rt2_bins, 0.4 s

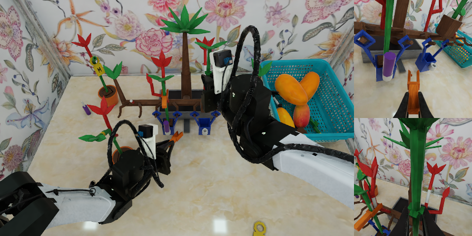R 437 -44 291, 91 38 -14, 39 -92 1, 13. L 338 68 111, 83 -50 -26, -41 -85 32, 13. Camera -2 -1 710, 59 7 -80, 4 -100 -5

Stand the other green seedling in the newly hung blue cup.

0 124 128 100 136 109 135 255 128 128 127 128 129 128 255
